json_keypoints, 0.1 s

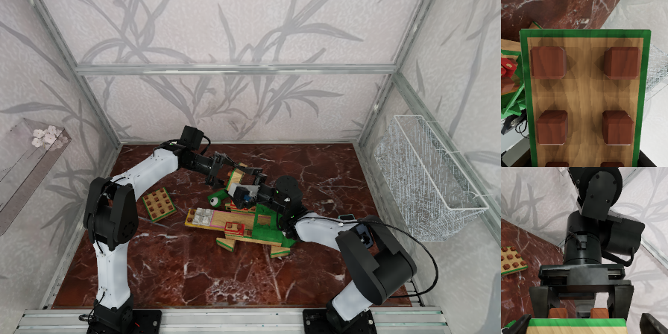R 341 -2 256, 51 86 2, 59 -37 72, 79. L 393 -5 205, -11 -92 -38, 57 -37 73, 63. Camera -130 -57 876, 64 0 -77, 0 -100 -1
{"right": {"points": [279.8, -105.5, 253.0, 312.0, 15.9, 220.5, 370.3, -20.7, 291.2]}, "left": {"points": [406.0, 104.6, 251.5, 416.9, -21.0, 235.9, 369.3, 10.1, 175.0]}}

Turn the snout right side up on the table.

{"right": {"points": [276.1, -114.1, 249.0, 308.1, 6.7, 214.3, 367.5, -29.1, 284.1]}, "left": {"points": [402.7, 105.7, 253.9, 398.7, -13.1, 227.3, 374.4, 1.9, 196.8]}}
